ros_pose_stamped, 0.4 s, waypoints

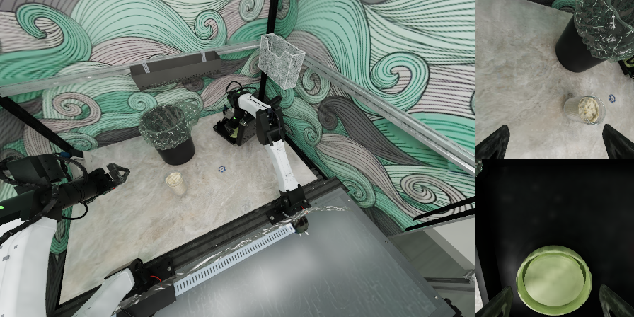R 525 -281 38, 18 7 -98, 34 -94 0, 89. L 287 263 248, 63 -30 -72, -4 -93 36, 94. Camera -119 0 720, 53 -24 -81, -42 -91 0
right_pose: {position: {x: 0.5253, y: -0.2814, z: 0.0378}, orientation: {x: -0.980, y: -0.172, z: -0.096, w: 0.018}}
right_gripper: {position: 0.0890}
left_pose: {position: {x: 0.2868, y: 0.2627, z: 0.2484}, orientation: {x: 0.925, y: 0.041, z: 0.333, w: 0.178}}
left_gripper: {position: 0.0944}

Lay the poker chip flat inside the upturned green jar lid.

right_pose: {position: {x: 0.4835, y: -0.1954, z: 0.1451}, orientation: {x: -0.982, y: -0.164, z: -0.099, w: 0.001}}
right_gripper: {position: 0.0899}
left_gripper: {position: 0.0953}
